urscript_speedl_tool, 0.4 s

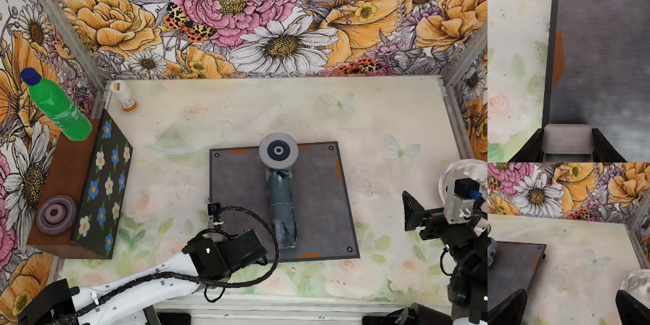R 358 687 259, -13 34 93, 99 1 14, 93. L -96 829 188, -8 89 45, 99 2 12, 45. Camera 910, -4 89 45, 100 5 0

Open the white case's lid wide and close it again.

speedl(in_tool([0.000, 0.000, 0.000, 0.00, 0.00, 0.00]), a=5) # right
rq_move(1) # right
speedl(in_tool([-0.001, 0.001, -0.008, 0.00, 0.76, 0.00]), a=5) # left
rq_move(255) # left
